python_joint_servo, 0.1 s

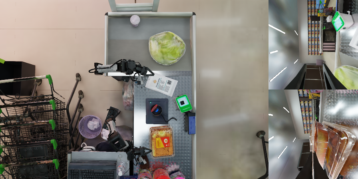R joints -35 114 39 70 -58 86, 420 -349 116, 92 39 -5, -6 0 -100, 2. L joints 21 11 30 -18 22 90, 211 245 289, 100 -1 2, 2 1 -100, 42. Camera 159 61 1976, -3 2 -100, 94 35 -2
right.servo_j([-0.604, 1.994, 0.681, 1.214, -1.005, 1.509])
right.gripper.move(0.002)
left.servo_j([0.367, 0.190, 0.532, -0.322, 0.382, 1.578])
left.gripper.move(0.042)

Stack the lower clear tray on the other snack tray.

right.servo_j([-0.617, 1.988, 0.653, 1.293, -1.045, 1.541])
right.gripper.move(0.000)
left.servo_j([0.377, 0.202, 0.548, -0.431, 0.372, 1.568])
